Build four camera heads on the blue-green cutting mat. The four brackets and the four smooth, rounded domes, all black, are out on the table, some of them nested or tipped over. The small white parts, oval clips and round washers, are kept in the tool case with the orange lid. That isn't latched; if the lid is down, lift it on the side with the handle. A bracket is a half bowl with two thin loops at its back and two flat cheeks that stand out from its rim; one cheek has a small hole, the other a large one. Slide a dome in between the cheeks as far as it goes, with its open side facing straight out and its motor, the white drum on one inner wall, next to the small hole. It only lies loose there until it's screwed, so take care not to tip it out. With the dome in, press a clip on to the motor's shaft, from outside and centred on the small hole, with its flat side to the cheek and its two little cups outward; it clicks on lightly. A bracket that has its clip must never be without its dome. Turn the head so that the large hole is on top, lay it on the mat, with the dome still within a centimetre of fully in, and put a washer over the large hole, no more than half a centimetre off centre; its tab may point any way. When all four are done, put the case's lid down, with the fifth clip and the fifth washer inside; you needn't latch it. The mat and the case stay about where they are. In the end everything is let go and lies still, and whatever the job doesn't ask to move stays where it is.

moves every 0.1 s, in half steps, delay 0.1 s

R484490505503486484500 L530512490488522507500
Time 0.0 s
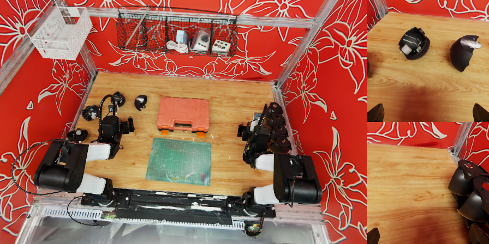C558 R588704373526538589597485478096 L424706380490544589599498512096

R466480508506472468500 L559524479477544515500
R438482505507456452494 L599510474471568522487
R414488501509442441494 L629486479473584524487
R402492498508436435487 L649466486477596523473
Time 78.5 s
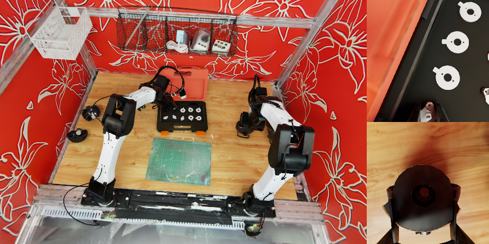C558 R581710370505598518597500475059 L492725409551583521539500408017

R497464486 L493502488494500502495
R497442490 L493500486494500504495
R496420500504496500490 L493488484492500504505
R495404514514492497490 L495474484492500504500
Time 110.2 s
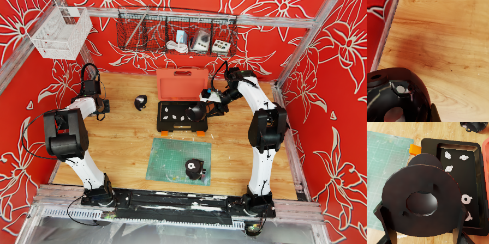C558 R526691382433574493489499599059 L397707396476582552597517518004

R500510494 L677432450518596495496
R500506494 L677434450520598495496
R502504496 L675430450522598495496
L675428448522600495496
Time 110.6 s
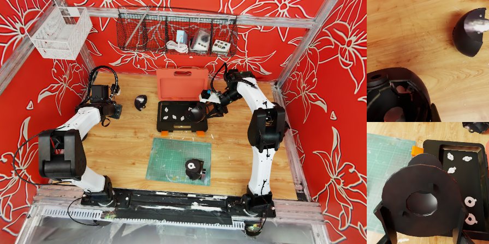C558 R526692381432572491489502599059 L422699388503578562596516475004

L677428442522600495496
L675432438522600495496
L674434432522600493496
L672434430520600493496
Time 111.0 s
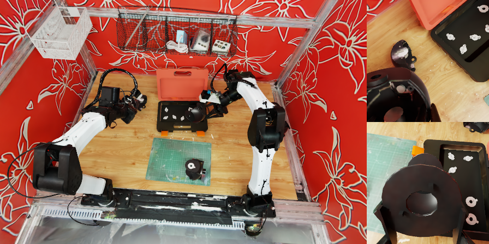C558 R526692381432572490489502599059 L447691381535572560574518435004

L670426430522600493496
L669414436524598491496
L665412443523596489496
L650428452519582489496
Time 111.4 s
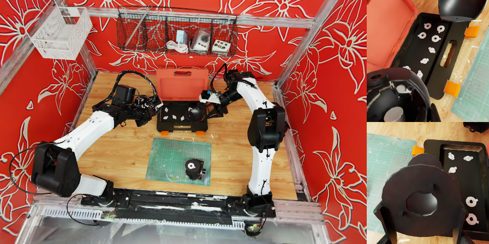C558 R526693381432572490489502599059 L469685372558569544541523412004

L636438458515568489496
L606458468512548491496
L583472475508534492496
L555482481504522492496
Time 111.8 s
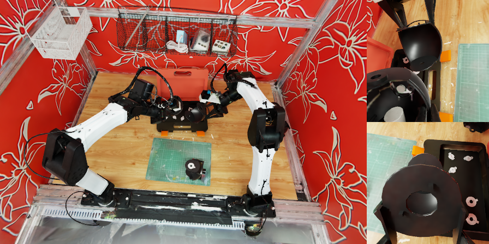C558 R526693381432572490489502599059 L491679367572565525507529405004

L541484488504514492496
L534474492505512490496
L530468494507510488496
L526466497507508488496
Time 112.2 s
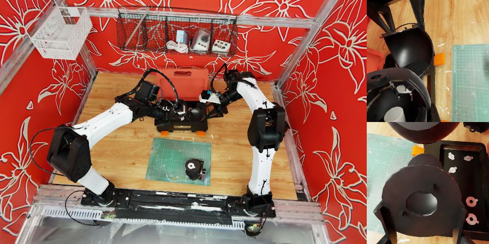C558 R526693381432572490489503599059 L494682366572566521502528404004

L524466495505508490496
L522468493505508490496
L522468493503508490496
L522468493503508490496
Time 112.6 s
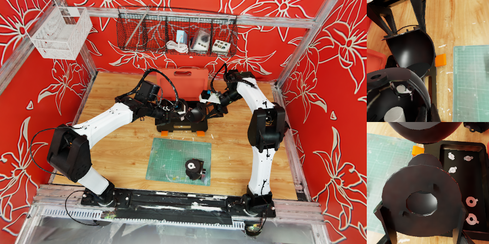C558 R526693381432572490489502599059 L495682366572566521502529404004

L520470495503508490496
L514474497504506492496
L508482500502502496496
L502492500
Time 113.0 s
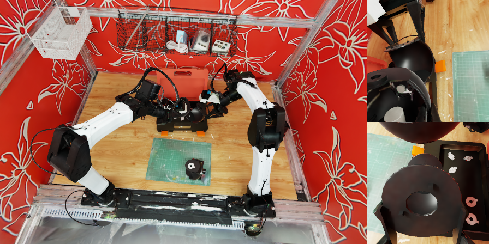C558 R526693381432572490489502599059 L497679365575563520500530404004

L500496498
hold
hold
L502496502496494494496
L506492506491488488496
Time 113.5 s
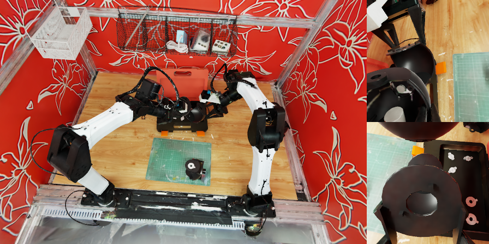C558 R526693381432572490489502599059 L498678365576562520500530405004

L510492505487482485496
L512498503485480483496
L514510497485484485496
L512516495487486487496
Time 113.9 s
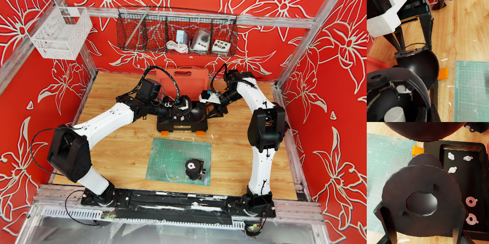C558 R526693381432572490489502599059 L500677367578558522509525404004

L510512495491490490496
L508510498496494494496
L504506498
L500508498
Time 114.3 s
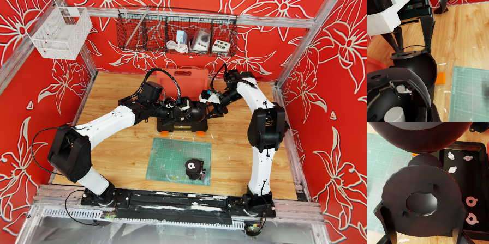C558 R526693381432572490489502599059 L502678366580556523513520403004

L496510498
L496512500
L498512502500496500496
L500512504
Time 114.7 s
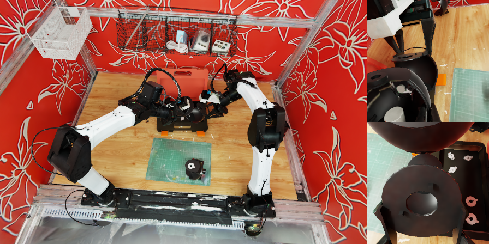C558 R526693381432572490489502599059 L502677366580555523514521403004

L508518506
L516524507500494500496
L525536509
L529548510498494502496
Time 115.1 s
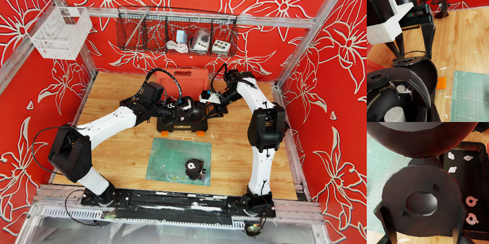C558 R526693381432572490489502599059 L504677366581553523514521403004

L531554514498494504496
L531552514500494504496
R490494497 L533554512498494504496
R480490493500496506490 L533558508496496506496
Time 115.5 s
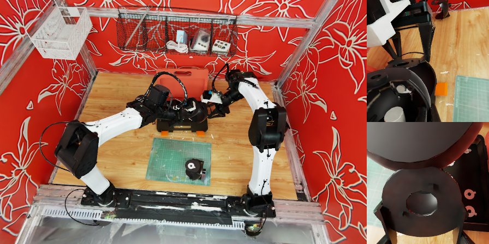C558 R529694382434575493491502600059 L509681367582552524515522403004

R473486487499494510490 L532558504496496506496
R467484484497492512490 L534560500494498506496
R459480480497490516490 L534560496494500508496
R453476479495490518490 L532560494494502508496
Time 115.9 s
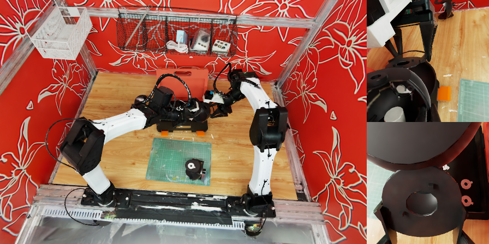C558 R533696384438578495493501600059 L512683369582552526516522404004

R447474477495488520490 L528558492492502508496
R440472473493488522490 L523554489492502508496
R436470472493488524490 L521550489492502508496
R434468472493488526490 L517548487493502510496
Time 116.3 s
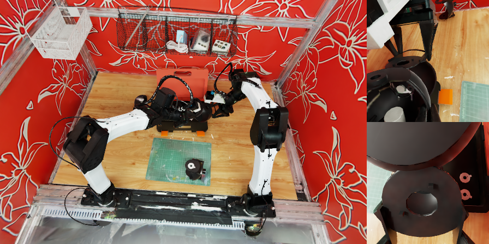C558 R535697385441581497495500600059 L514685370582551527517523404004

R434468472493486526490 L517548487493502510496
R434468472493486526490 L517548487490504509496
R434468470493486526490 L517548487490504509496
R434468470493486526490 L517548487490504509496
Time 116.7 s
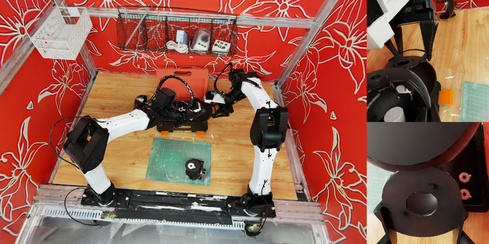C558 R535697385441581497495500600059 L514685370581551527517523404004

R434468470493486526490 L517548485490504509496
R434468470493486526490 L517548485490504509496
R434468470493486526490 L517548485490504509496
R434468470493486526490 L517548485490504509496
R434468470493486526490 L517548485490504509496
R434468470493486526490 L517548485490504509496
R434468470493486526490 L517548485490504509496
R434468470493486526490 L500500500500500500496
R434468470493486526490
R434468470493486526490
R434468470493486526490
R434468470493486526490 L498500496
R434468470493486526490 L494500494498502502496
R436468470493486526490 L486492493
R438468471493488526490 L482488493
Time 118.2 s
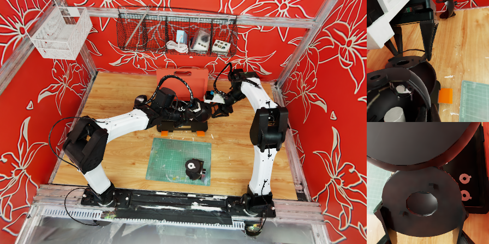C558 R534697385440580497494500600059 L513685370581552527518523404004

R442470471493488524490 L480484495
R451472475493490522490 L482484499502502500496
R459476478493492518490 L488486501
R467478480495492516490 L490488505506500498496
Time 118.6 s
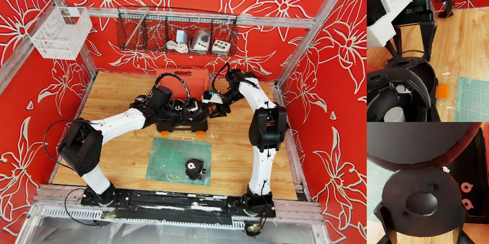C558 R531695384437578495492501600059 L510683368581553525517520404004

R471480484495492514490 L494490506508500498496
R473482485497494512490 L496492508508500498496
R475484487497494512490 L496494508508500500496
R477486487497494512490 L498496508508500500496
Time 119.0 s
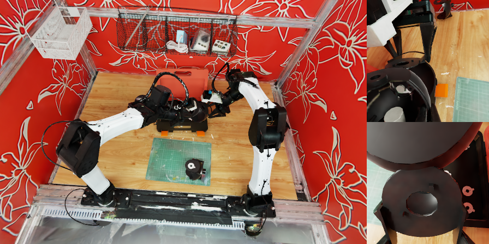C558 R530694383436576494492501600059 L510681368582552525517520403004

R477488487499494510490 L499498510508498500496
R479488487498494508490 L499500510506498500496
R479490489498494508490 L499500510506498500496
R479490489498494508490 L499500510508498500496
R479488489498494508490 L499500510508498500496
R479490489498494508490 L501500510508498500496
R479490489498494508490 L499500510508498500496
R479488489498494508490 L499500510506498500496
R479488489498494508490 L499500510506498500496
R479488489498494508490 L501500510508498500496
R479488489498494508490 L501500510508498500496
R481490489499492510490 L482500503506500504496
R483492489501490510490 L466498498506502508496
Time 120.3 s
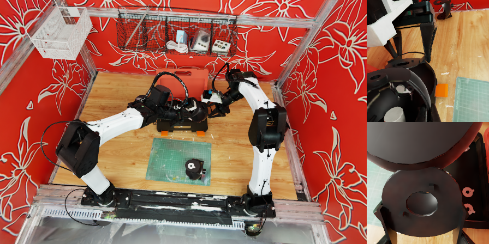C558 R529694383435576493492502600059 L509681368582552525517520403004

R487494491501490510490 L442480493506500508496
R496498496500492506490 L425466488506498508496
R508504504 L430464496506494506496
R527512519504502496490 L440470495504492506496
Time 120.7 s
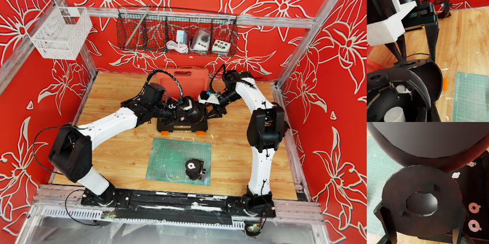C558 R523691378430570487484503599059 L503676367581552526516523404004

R542522528505508490490 L469500492500496506496
R544526530505510488490 L490524493496500506496
R546528531505510488490 L500534496496500506496
R542526530505508488490 L502536498496500506496
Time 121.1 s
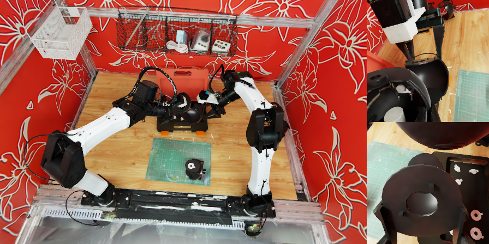C558 R522690378428568486483502598059 L499672366581552529518525405004

R535526524503506488490 L502534500496500506496
R521524515501502488490 L502530502496500506496
R508520508502500492490 L498526504498498506496
R500512502 L496522504
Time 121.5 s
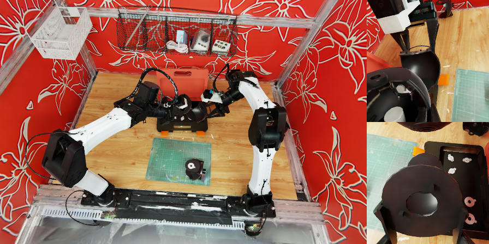C558 R527692381430571490487501599059 L500674366580553528517524404004

R498506500 L496520502
R496504496 L496520504
R496502494 L496518504
R496502494 L498514504
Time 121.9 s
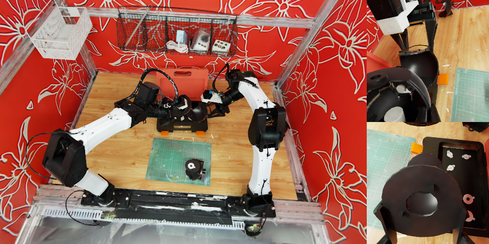C558 R528693382432573491487500599059 L500675366580554527517523404004

R496502494 L498508502
R498502496
R498502496
hold
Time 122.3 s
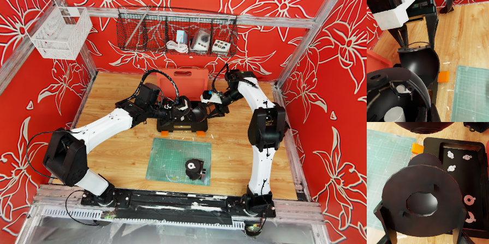C558 R527693382432573490487500599059 L499677366579555528518524404004

hold
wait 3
L504500502498500498496
L510502501498498498496
L520508505
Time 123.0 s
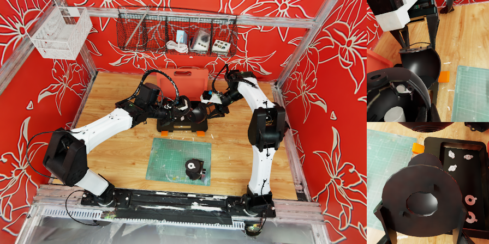C558 R527693381432573490486501599059 L500677366579555528518524405004

L528516506
L531522510
L531522512
L533520514498496496496
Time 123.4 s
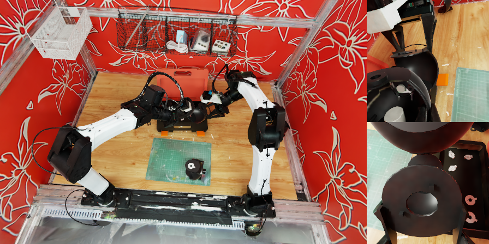C558 R527693381432573490486501599059 L504680366579555527516524404004

L535520514498496496496
L537522514498496496496
L539522514498496496496
L539520514
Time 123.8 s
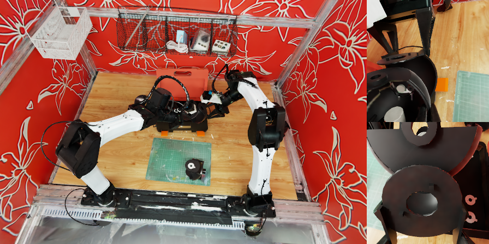C558 R527693381432573490486501599059 L509685367579555526516523404004

L537518514
L533514516
R498496500 L531512516
L527510515
